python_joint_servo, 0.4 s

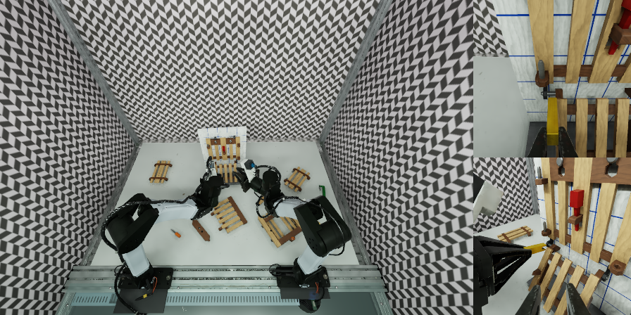R joints 24 96 38 53 -25 0, 383 -52 185, 65 75 -9, 76 -65 -3, 21. L joints -46 104 54 29 -48 -16, 408 58 150, 96 7 -28, 7 -100 -1, 9. Camera -113 -59 887, 63 1 -77, 0 -100 -1
right.servo_j([0.427, 1.670, 0.662, 0.927, -0.440, -0.003])
right.gripper.move(0.021)
left.servo_j([-0.807, 1.822, 0.935, 0.510, -0.842, -0.277])
left.gripper.move(0.009)

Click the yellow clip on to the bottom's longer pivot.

left.servo_j([-0.782, 1.852, 0.955, 0.523, -0.822, -0.269])
left.gripper.move(0.000)
